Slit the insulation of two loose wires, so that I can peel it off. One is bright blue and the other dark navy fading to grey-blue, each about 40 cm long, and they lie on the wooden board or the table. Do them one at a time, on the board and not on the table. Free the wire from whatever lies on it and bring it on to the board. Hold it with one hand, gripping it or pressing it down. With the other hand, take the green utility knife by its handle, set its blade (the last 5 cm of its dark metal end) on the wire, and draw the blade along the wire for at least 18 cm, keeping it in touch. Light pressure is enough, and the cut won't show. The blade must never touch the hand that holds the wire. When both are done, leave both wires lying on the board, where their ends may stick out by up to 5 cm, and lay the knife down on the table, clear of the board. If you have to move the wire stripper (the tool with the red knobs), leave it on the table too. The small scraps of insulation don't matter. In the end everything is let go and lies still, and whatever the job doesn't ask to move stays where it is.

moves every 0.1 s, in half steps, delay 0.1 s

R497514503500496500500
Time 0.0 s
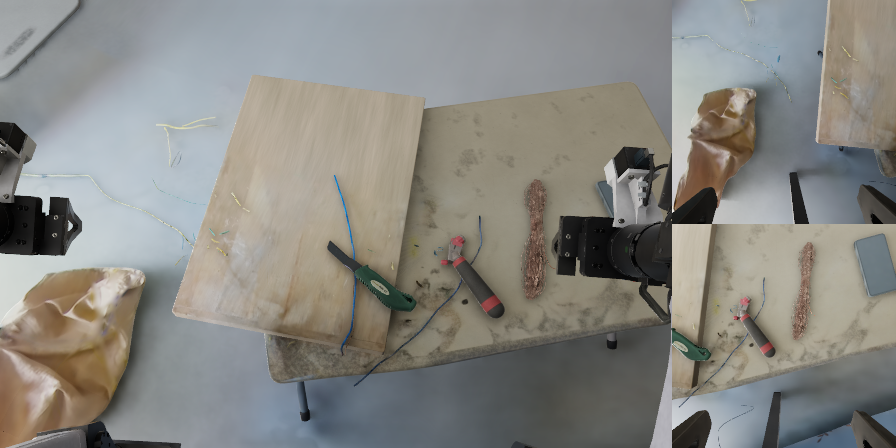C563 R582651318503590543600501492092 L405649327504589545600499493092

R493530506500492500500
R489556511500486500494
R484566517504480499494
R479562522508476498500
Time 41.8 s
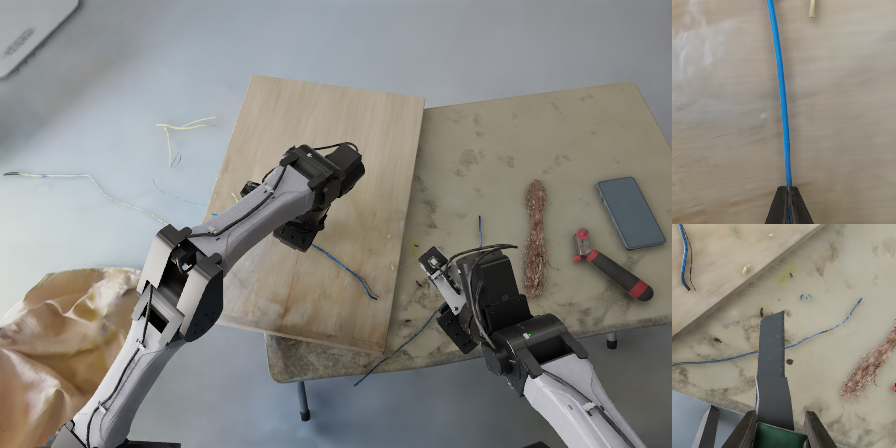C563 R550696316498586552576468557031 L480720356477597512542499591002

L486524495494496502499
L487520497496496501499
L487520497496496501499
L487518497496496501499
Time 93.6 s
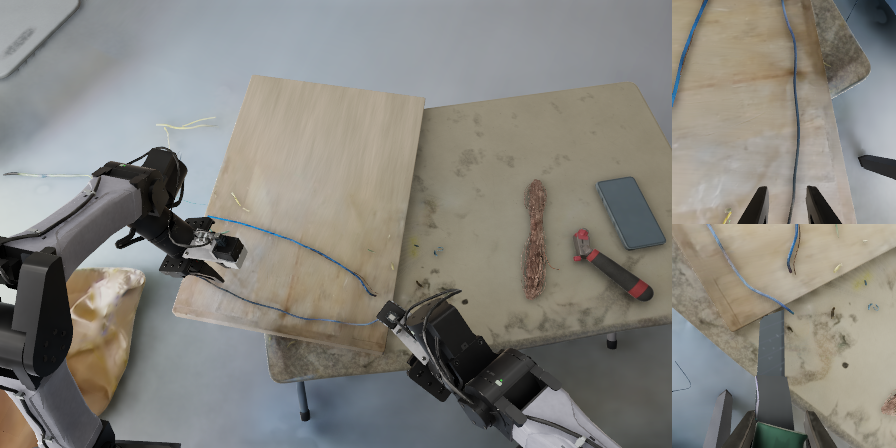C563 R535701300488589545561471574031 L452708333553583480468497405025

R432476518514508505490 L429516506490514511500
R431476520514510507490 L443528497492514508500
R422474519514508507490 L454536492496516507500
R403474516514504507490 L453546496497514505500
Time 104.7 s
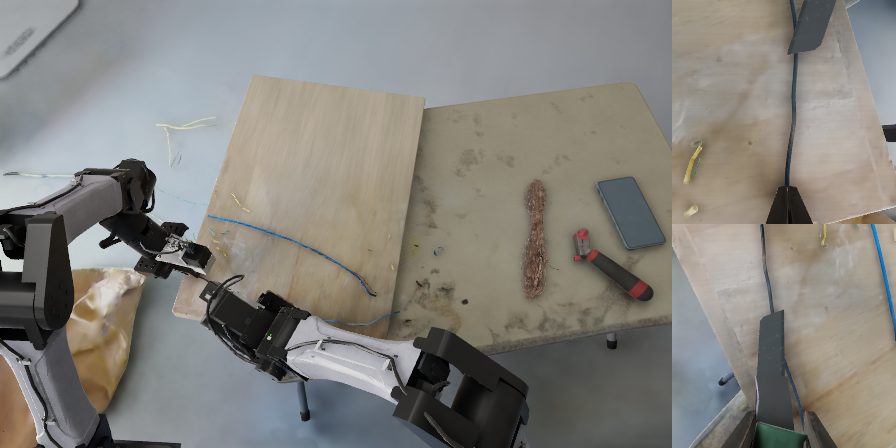C563 R469716316480585549554468578031 L436724338549584479462499407001

R501514502
R501510502
R502506501
hold
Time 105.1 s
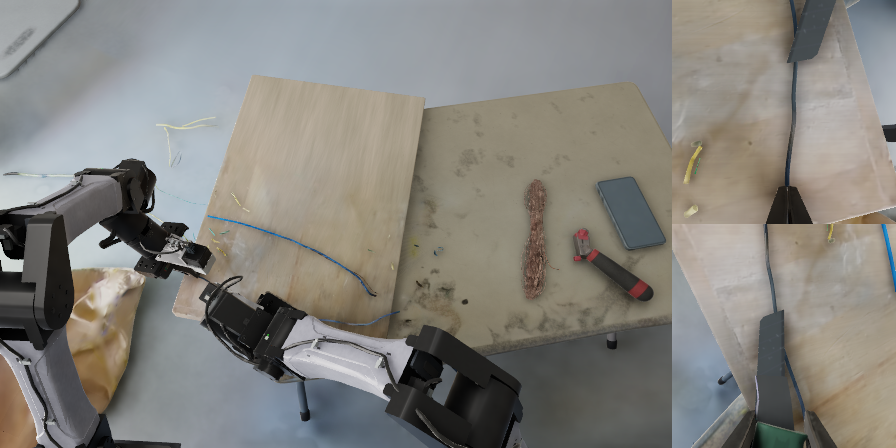C563 R469718316481585548554468578031 L436724338549584479462499407001

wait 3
R502504501
R502508501
R502508499
R502506499
R504506499
R504506499
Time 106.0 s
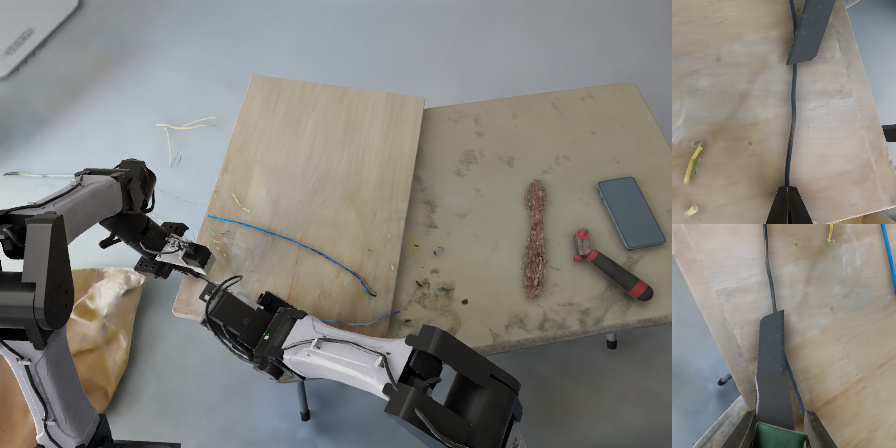C563 R469718317480585549554468578031 L436724338549584479462499407001

R504506499
R504506499
R504506499
R504506499
R504506499
R504506499
R504504499
R504504499
R504504499
R504504499
R503504497
R503504497
R504504499
R504504499
R504504499
R503504497
R504504499
R503504497
R503504497
R503504497
R504504499
R501488489500498500490
R497472480501496504490
R509474481501498502490
R527474486
R543474484499502498490
R553472482
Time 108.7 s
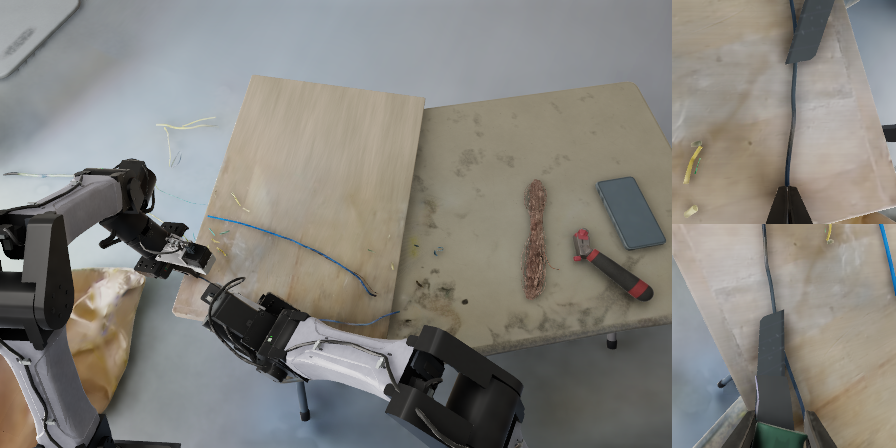C563 R470718316479585549555468578031 L436724338549585479462499407001

R559472480497504497490
R564474485497504497490
R567474488497506497490
R569474486497506497490
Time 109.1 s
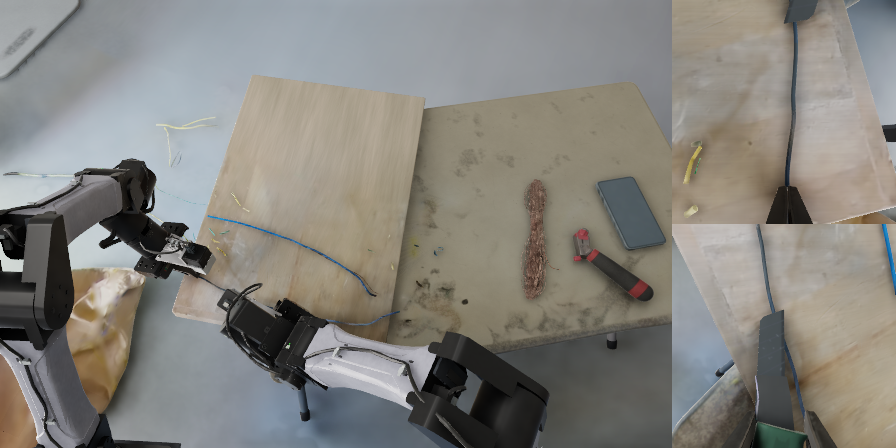C563 R477718314482585549555468577031 L436724338549585479462499407001

R565476481
R562476477499504496490
R559476474
R557478474499502498490
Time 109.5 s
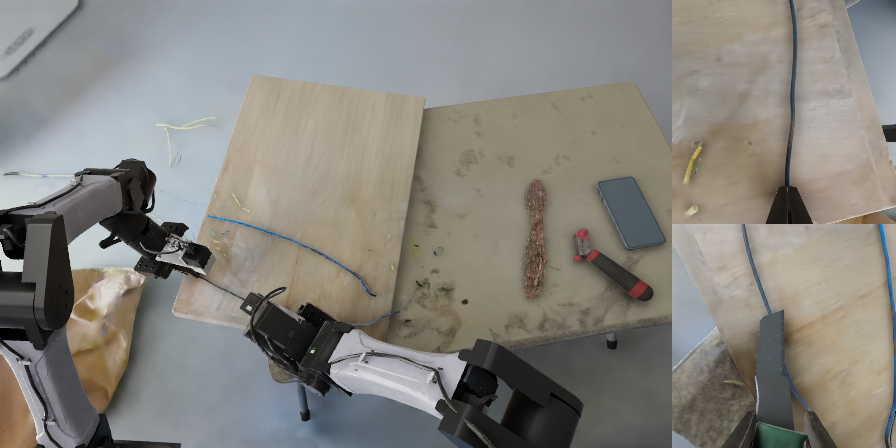C563 R486718311484586548556468576031 L436724338549585479462499407001

R562478477499504498490
R565480481499506498490
R565480487499508498490
R565480489499508498490
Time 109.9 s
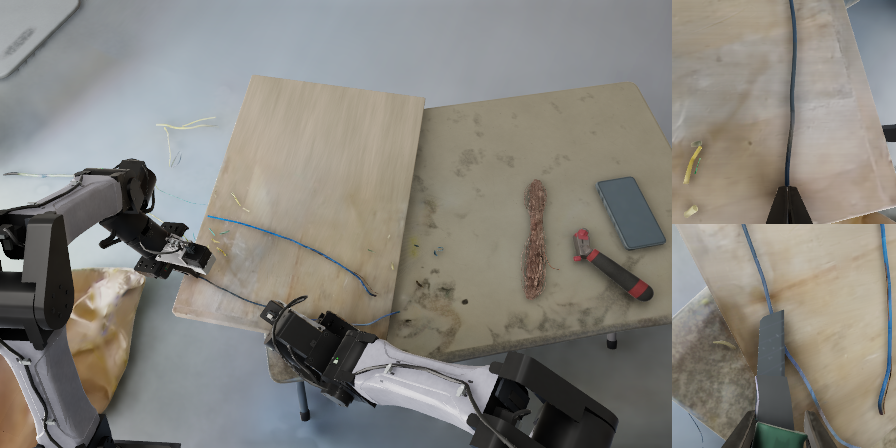C563 R495717308486587548556467576031 L436724338549585479462499407001

R566482491500510500490
R566482491500510500490
R565484489500510500490
R563484487500508500490
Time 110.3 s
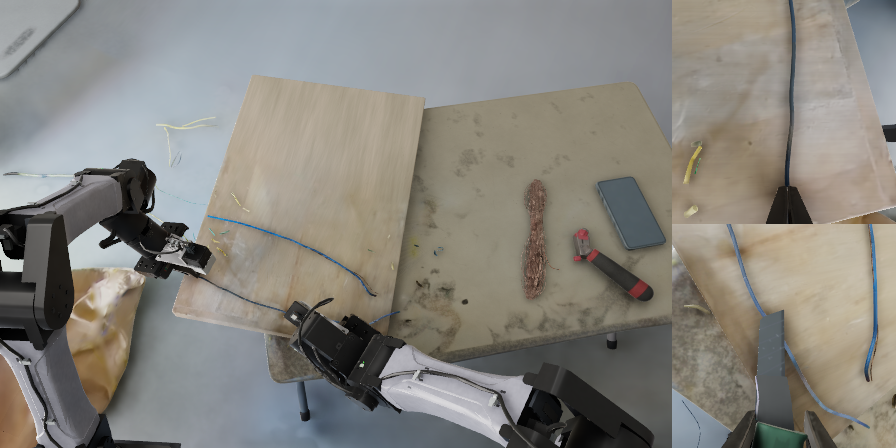C563 R504717307489587548559467574031 L436724338549585479462499407001

R562484485501508502490
R562486484501508502490
R557486483501508502490
R552488484501508504490
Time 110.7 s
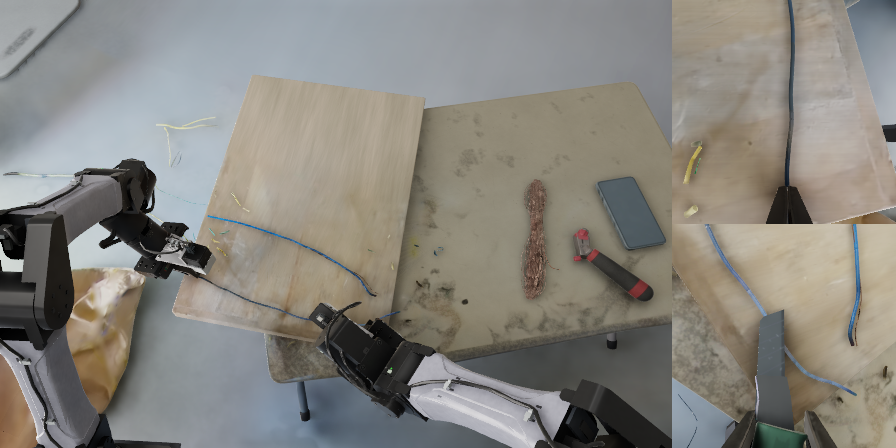C563 R513717305491587548562467571031 L436724338549585479462499407001

R540488487501506504490
R535488491501506504490
R529488492501506502490
R529488492501506502490
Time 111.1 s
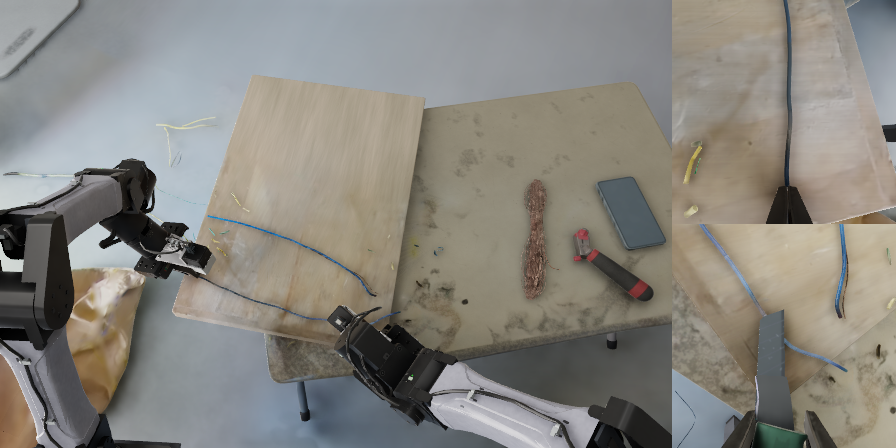C563 R520718304492587549565467568031 L436724338549585479462499407001

R527488493501506502490
R525488493501506502490
R518492491500502500490
R511496489498500499490
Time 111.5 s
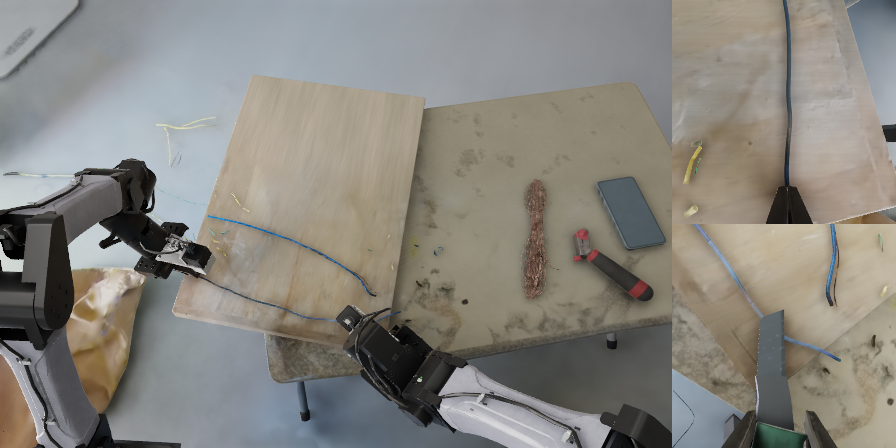C563 R522718304493587549567467567031 L436724338549585479462499407001

R509498487
R509498487
R509498487
R510498489
R510498489
R510498489
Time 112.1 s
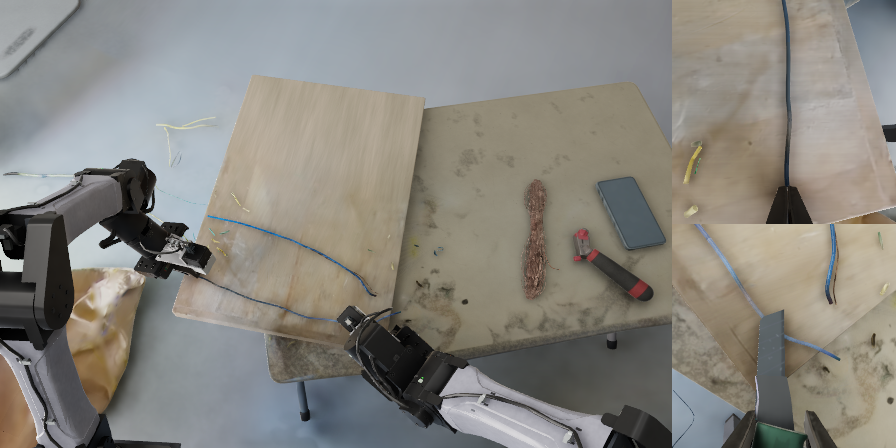C563 R523718303493587549567467567031 L436724338549585479462499407001

R508498490
R506498492
R503500497
hold
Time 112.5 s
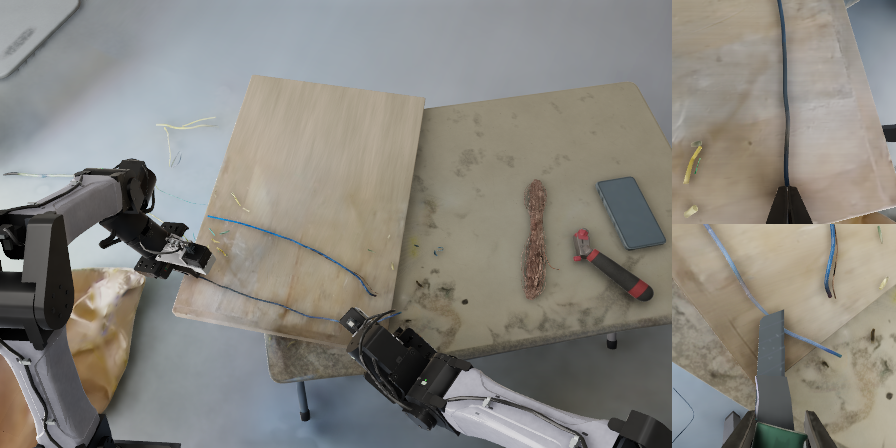C563 R524717303494587549567467567031 L436724338549585479462499407001

hold
hold
R499490498503500503490
R501482498506500507490
R503458497515500519490 L500496500500500500514
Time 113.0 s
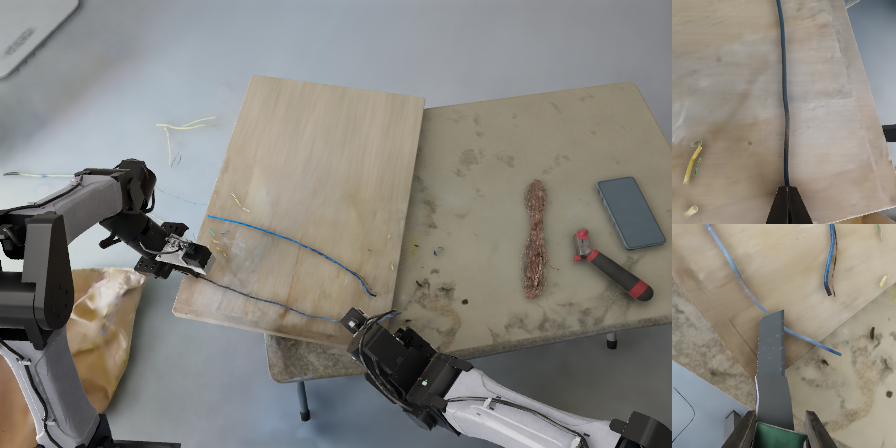C563 R524717302494587549567467567031 L436724338549585479462499407001

R499436502525500531490 L500492500500500500507
R502424522531504539490 L501492502502500499521
R506422544532510541490 L502492506502500499516
R519442565524518535490 L502486506503500497511
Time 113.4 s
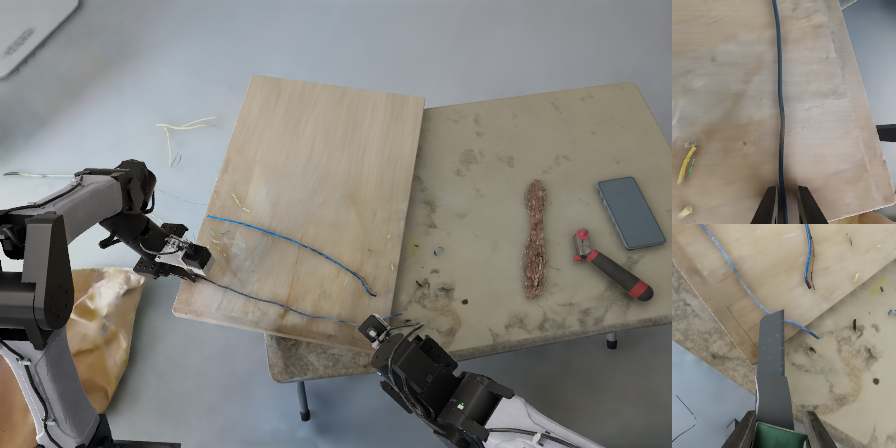C563 R529711300486582556572469563031 L436724337548585477462497407019

R524456581520518530490 L503478510
R519460588520516528490 L503470510
R513458594522514527490 L503450510
R508454601524514529490 L502430508
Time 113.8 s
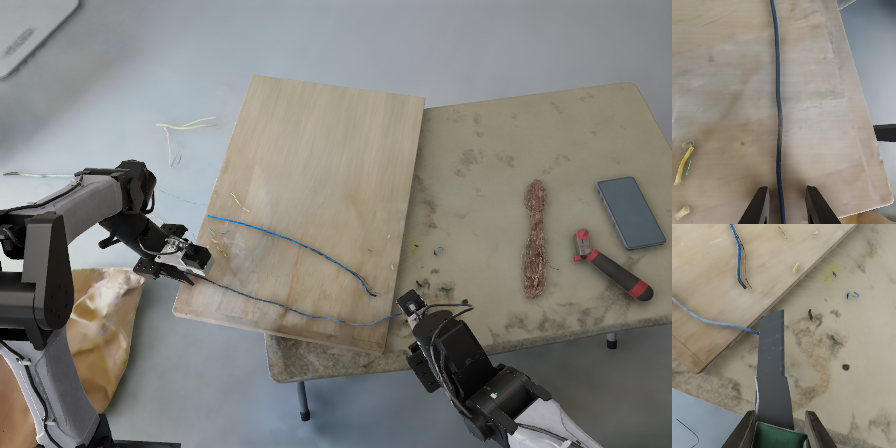C563 R540709307490580559584474548031 L436724337548585477462496407025

R510452607526514528490 L503410510505500497500
R494446595529506523490 L503416510507498496500
R496436602533506524490 L499412498505498495500
R502428615535510524490 L494410485503498495500
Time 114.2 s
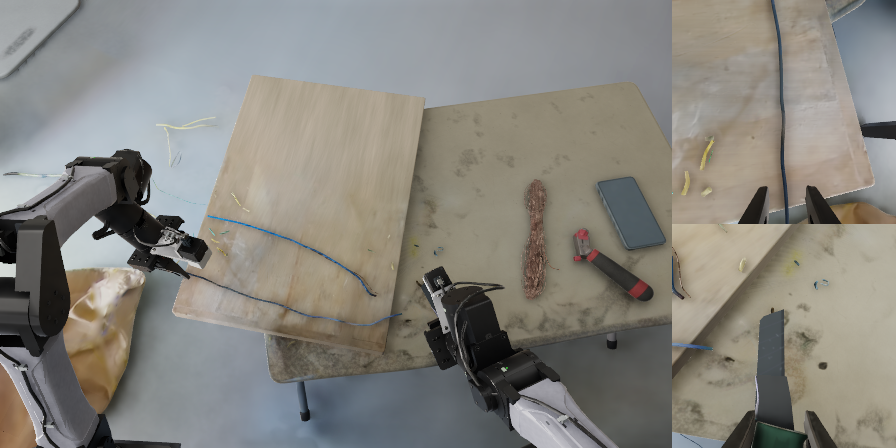C563 R547711314494581558591480537031 L435717337547585478462497408025

R516424630536516526490 L491402482
R506424614537510521490 L493414489505500495500
R506424614539510521490 L486418487505500495500
R513426619539512521490 L480424478505500495500
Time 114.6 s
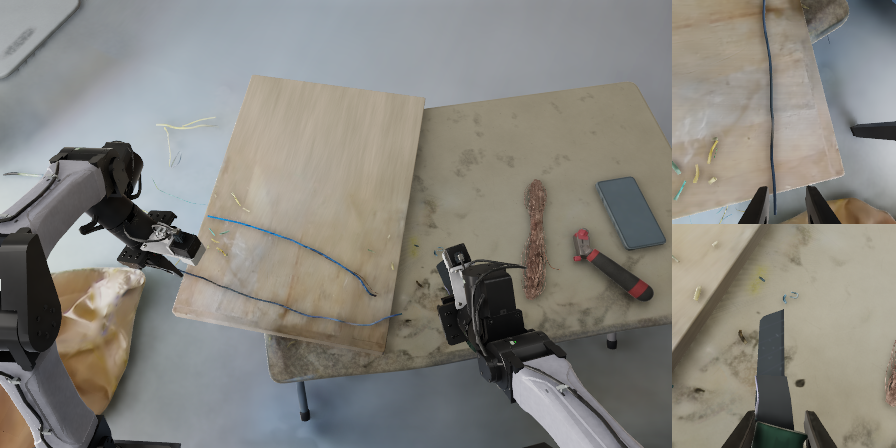C563 R553711323497580560595484526031 L435708335547585477462496408025

R529428633537518521490 L476420473505500495500
R519426617538514519490 L482428480507500494500
R517424620538514519490 L490438484507502494500
R522426622538516519490 L493448488504502493500
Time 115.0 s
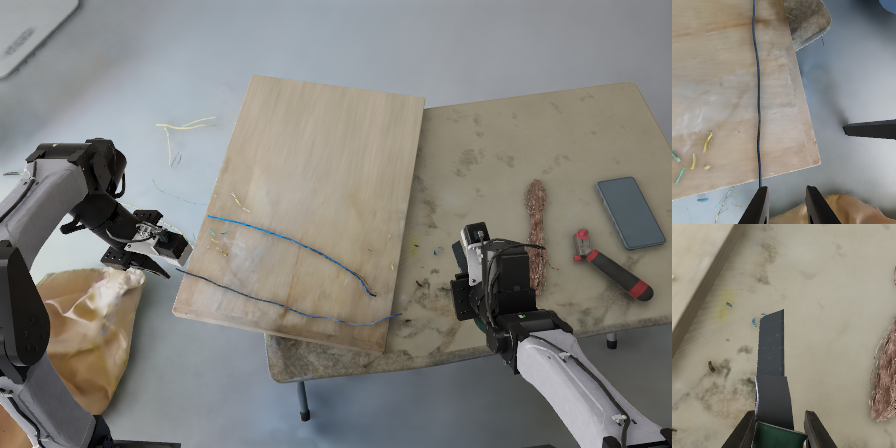C563 R559710332499579561598489516031 L432701331547585477463495407025

R538428635538522519490 L491450490507502494500
R527430615538516517490 L493452496509500494500
R523448610537516515490 L496456499509500494500
R525466609537516515490 L499462502509500494500
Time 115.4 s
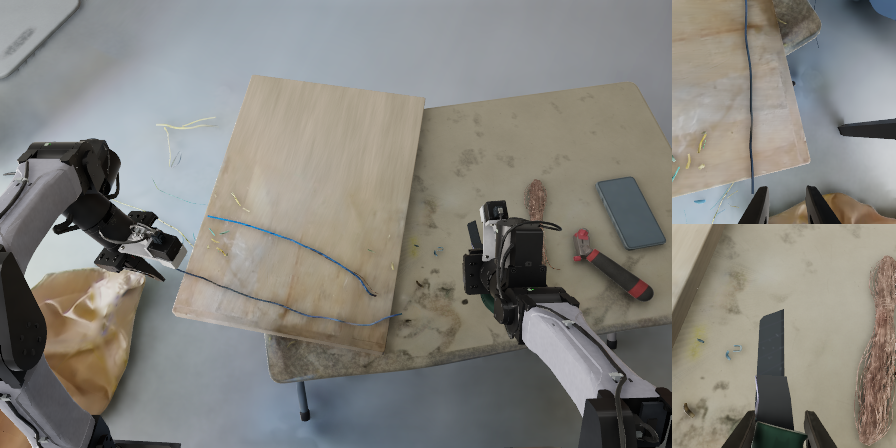C563 R565709341503578563600493504031 L431699330547585475462494408025

R522468604537512513490 L499466504509500494500
R514482591537508509490 L499466504509500494500
R502492584539502506490 L497466505509500494500
R498510577539500506490 L499470504507498494500
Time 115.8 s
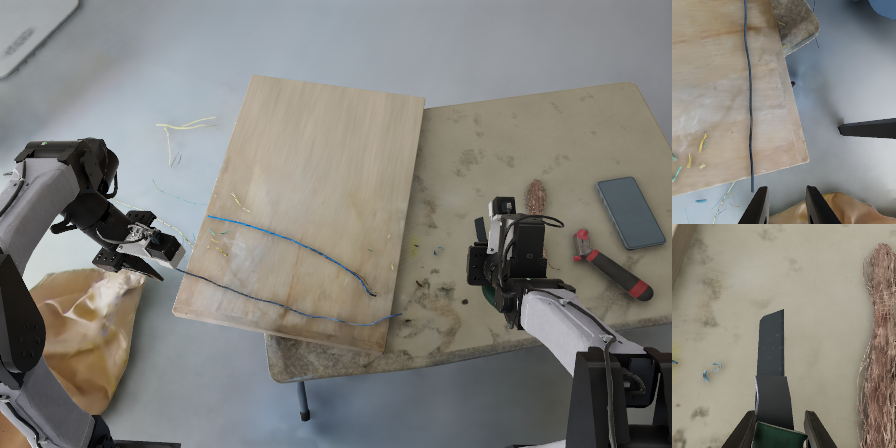C563 R569715346505578563600497496031 L430697330547585476462495408025

R498524563535500505490 L502478501505500495500
R499516558534498503490 L506490500
R498498563536498503490 L508496500
R497484567538498504490 L507500502
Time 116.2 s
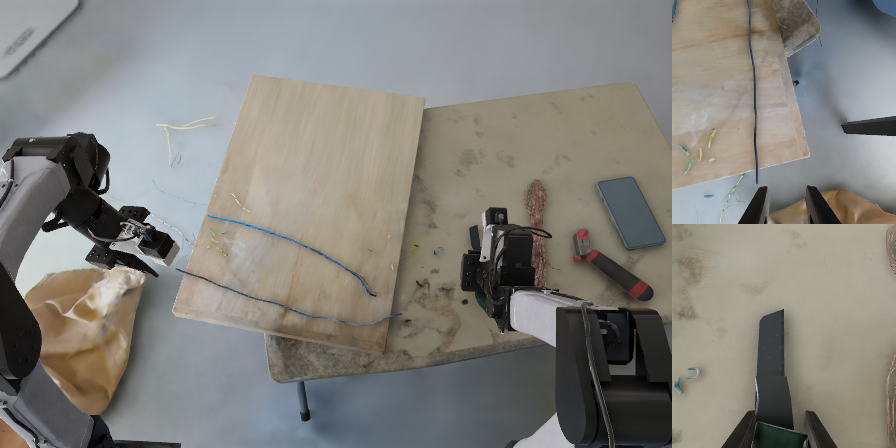C563 R569727347505578562600497495031 L430694330548585478461498408025

R498472563536498503490 L505500503
R497472557534498503490 L503500503
R498474554532498504490 L502502501
R497478551530498502490
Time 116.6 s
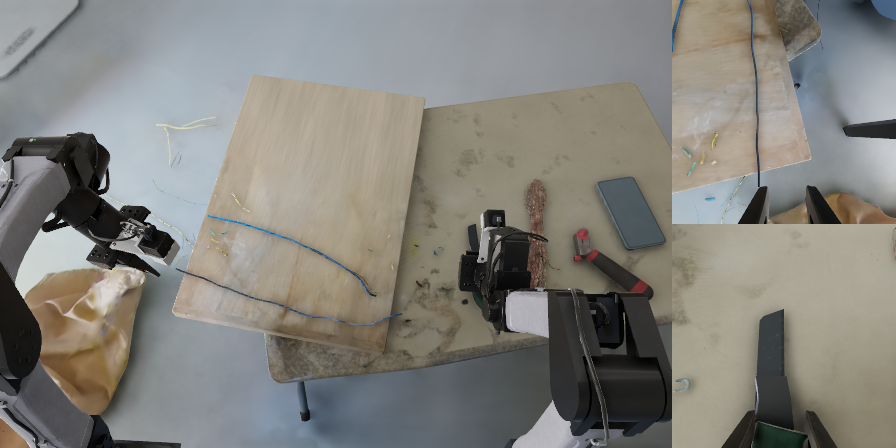C563 R569730349505576565600498495031 L430694330549584479462499408025

R498482548528496503490
R497482544526496503490
R496486540524496504490
R497490536521496503490
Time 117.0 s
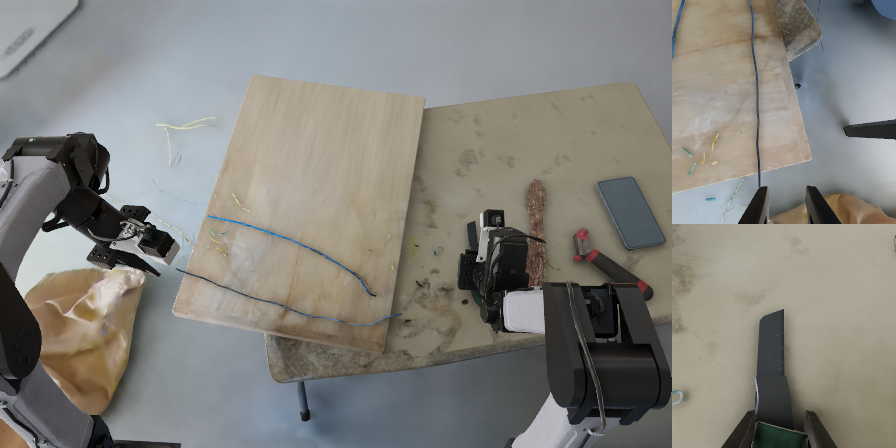C563 R569731350505573568600498495031 L430694330549584479462499408025

R497488534521496503490
R498488530519496503490
R497488528517496502490
R497488526515496502490
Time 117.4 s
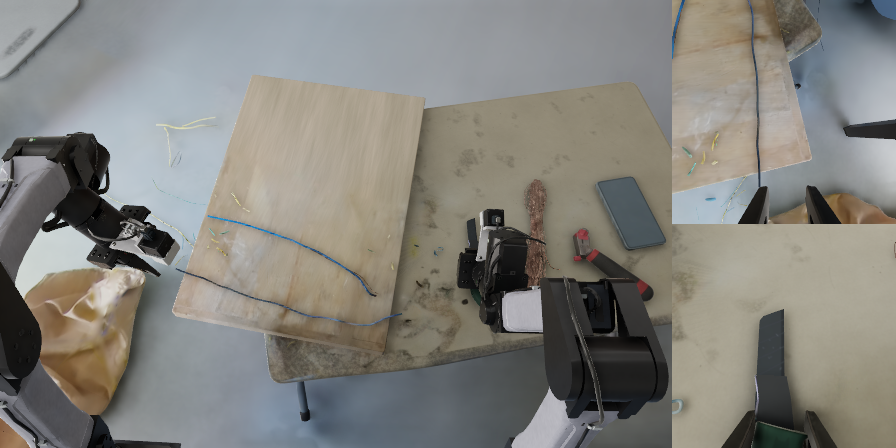C563 R569731352505571570600498495031 L430694330549584479462499408025

R498488525515498502490
R498488525515498502490
R498488523513498503490
R499488519511498501490
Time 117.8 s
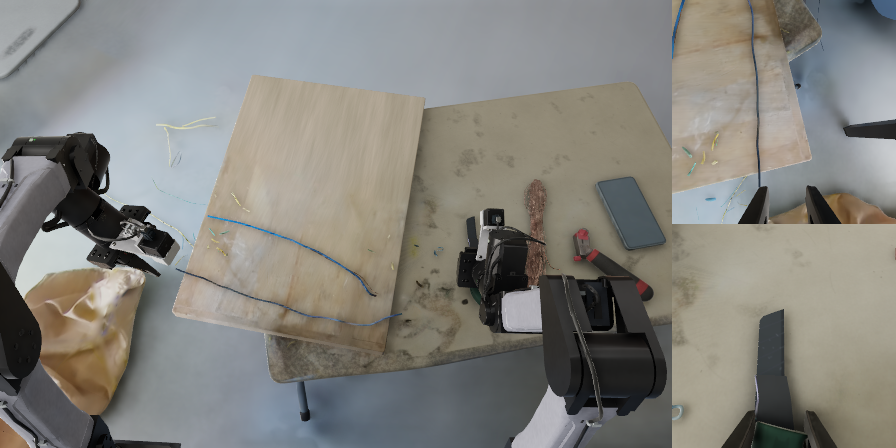C563 R569731353504570571600499495031 L430694330549584479462499408025

R498488515508498500490
R499488513506498500490
R499488511
R500488508
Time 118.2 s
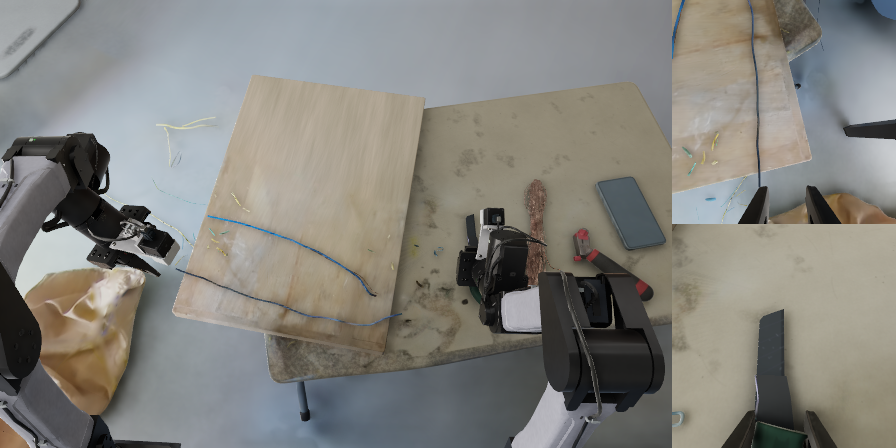C563 R568731354503569573600500496031 L430694330549584479462499408025

R500488508
R500488508
R500488508
R500490508
R500490508
R500490508
R500490508
R502492506
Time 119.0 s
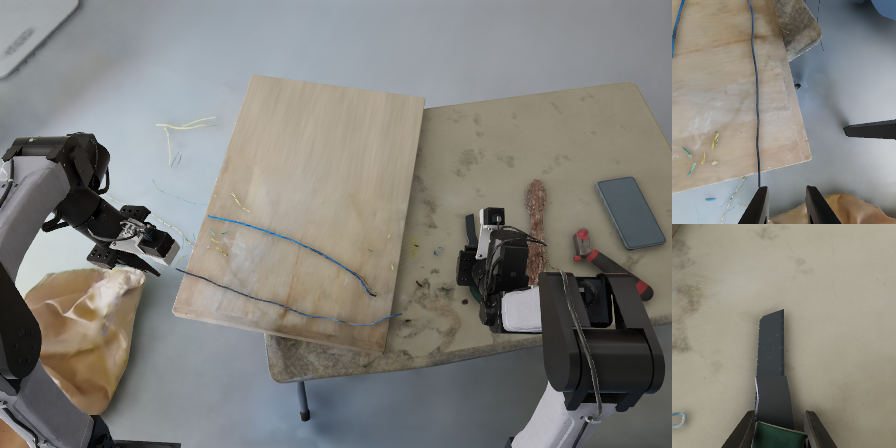C563 R568731354503568573600501496031 L430694330549584479462499408025

R502492506
R502492506
R501494504
R501494504
R501494504
R501490504502500499514
R501486504502500499505
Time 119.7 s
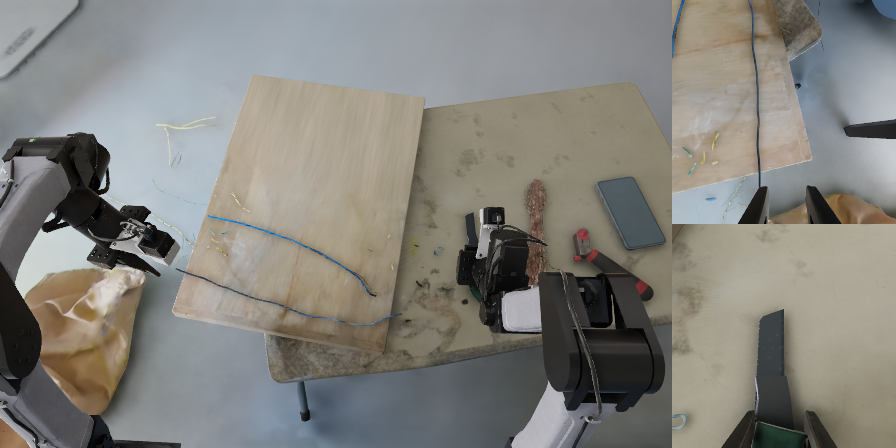C563 R568731354503568573600500496031 L430694330549584479462499408025

R501488502502500499523
R500490500500500500516
R499496496500502500510
R501498496
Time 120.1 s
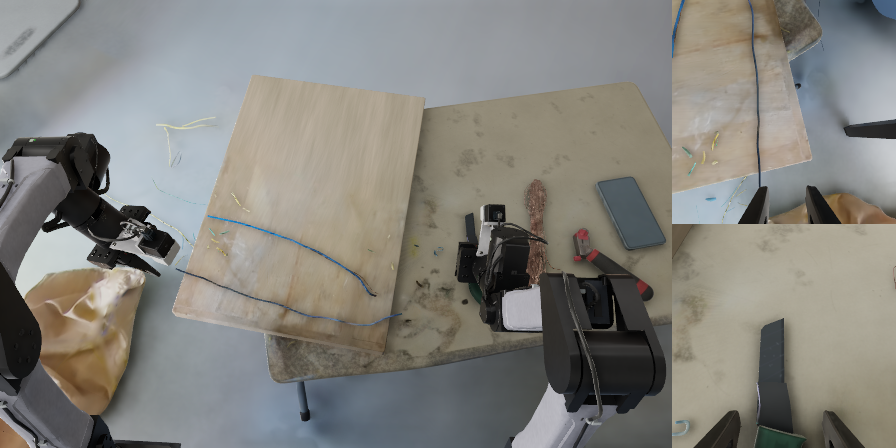C563 R568729355503567574600500496054 L430694330549584479462499408025

R500498494
R500500494
R500486494
R500476494
R500444492
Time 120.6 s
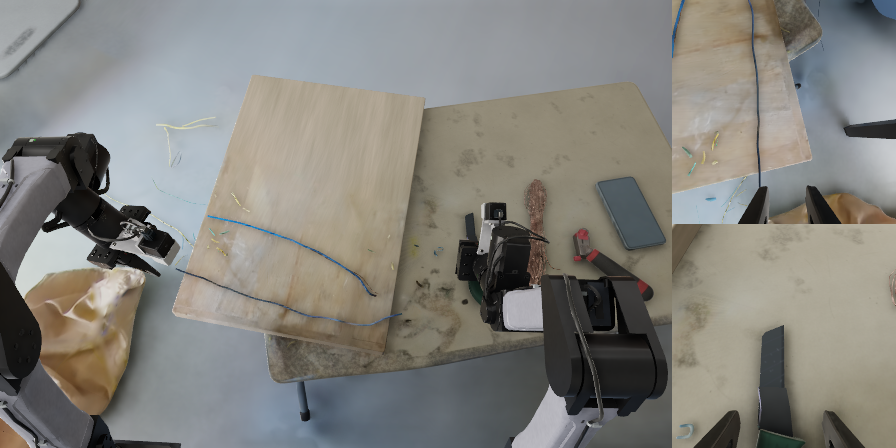C563 R568727356503565576600500496054 L430694330549584479462499408025

R501422487491500498500
R500406485489500499500
R500408484485500500500
R500446475479502499500
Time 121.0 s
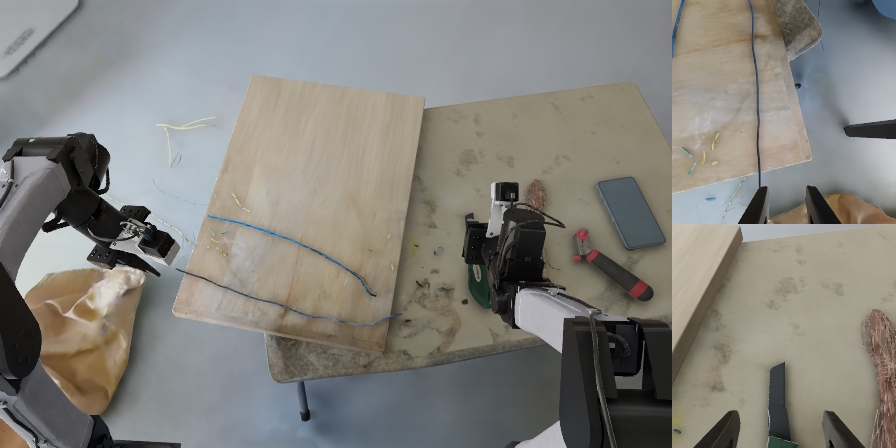C563 R568708359503559581600500497054 L430694330549584479462499408025

R500484469475502500500
R501522467473502499500
R500536469475502500500
R500530477482500501500
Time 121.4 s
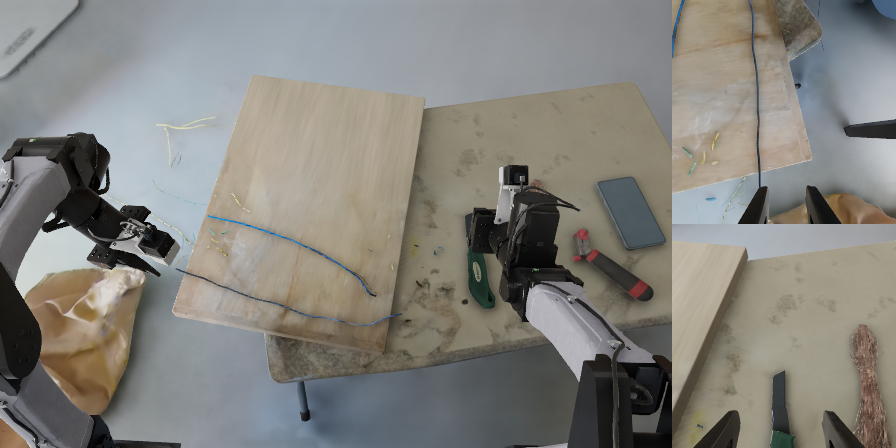C563 R568699357502562579600500497054 L430694330549584479462499408025

R500520485487500499500
R499514490490502501500
R501514489492502500500
R500510492492502500500
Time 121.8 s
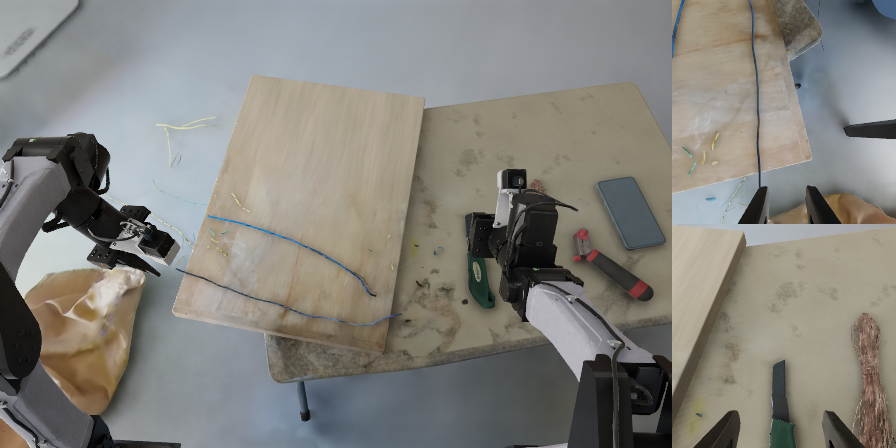C563 R568701356502565576600500497054 L430694330549584479462499408025

R499508496
R499504498
hold
R502504499
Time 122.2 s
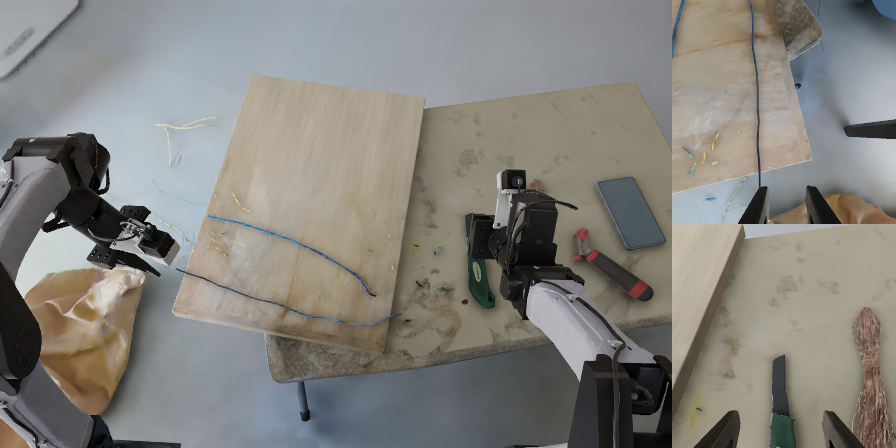C563 R568702355502567574600500497054 L430694330549584479462499408025

hold
hold
hold
hold
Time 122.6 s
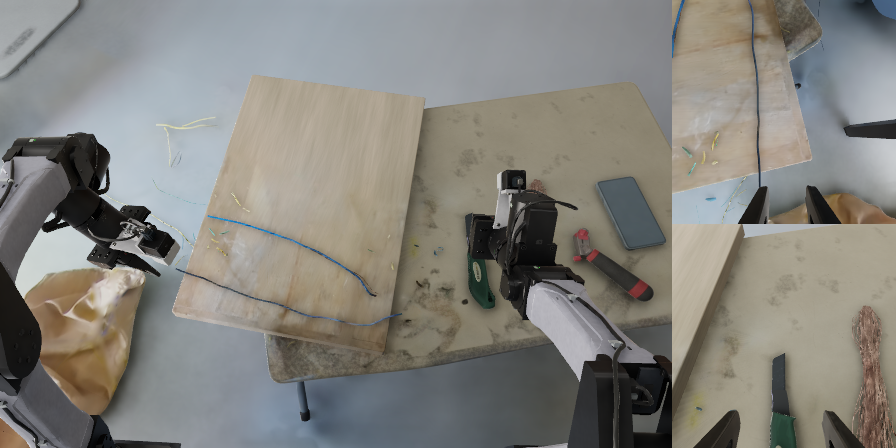C563 R568702355502567574600501496054 L430694330549584479462499408025

hold
hold
hold
hold
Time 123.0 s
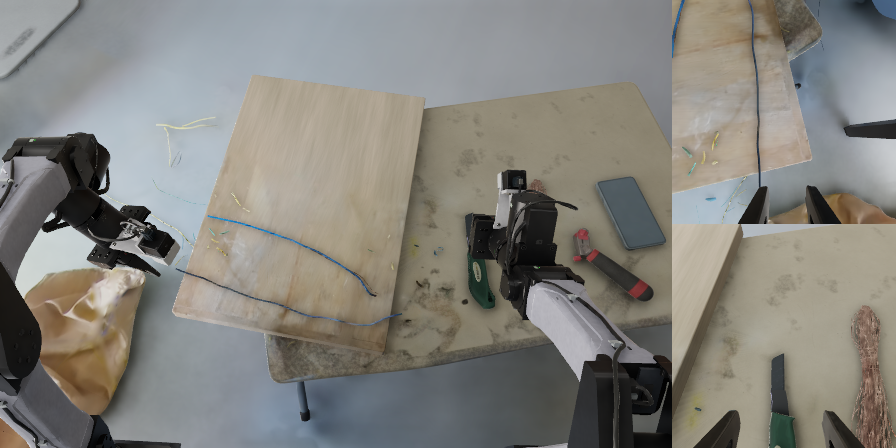C563 R568702355503567574600500496054 L430694330549584479462499408025

hold
hold
hold
hold
